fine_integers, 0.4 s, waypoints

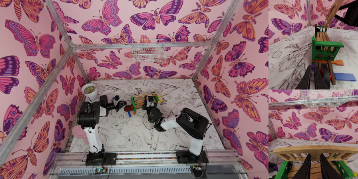R 378 -23 183, 99 15 6, 15 -99 1, 24. L 396 154 79, 35 -92 -19, -94 -35 -2, 11. Camera -125 71 887, 64 0 -77, -2 -100 -2
37810,-2313,18329,-20791,-1605,-22114,2356,39590,15407,7913,16260,-11427,13649,1085

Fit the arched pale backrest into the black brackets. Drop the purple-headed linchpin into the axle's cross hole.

37796,-2323,18348,-20779,-1596,-22117,0,39401,15422,7544,16491,-11278,13425,0
